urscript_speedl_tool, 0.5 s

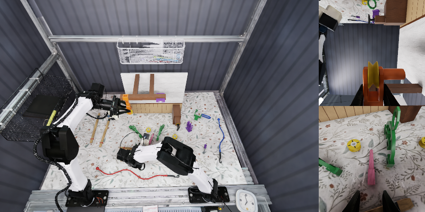R -72 860 402, 27 58 77, 94 1 -34, 31. L -166 623 500, 96 29 2, -2 0 100, 25. Camera 891, 0 77 64, 100 0 0

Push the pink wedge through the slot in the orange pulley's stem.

speedl(in_tool([0.002, 0.001, 0.028, 0.01, 0.00, -0.02]), a=5) # right
rq_move(169) # right
speedl(in_tool([0.000, 0.000, 0.000, 0.00, 0.00, 0.00]), a=5) # left
rq_move(255) # left
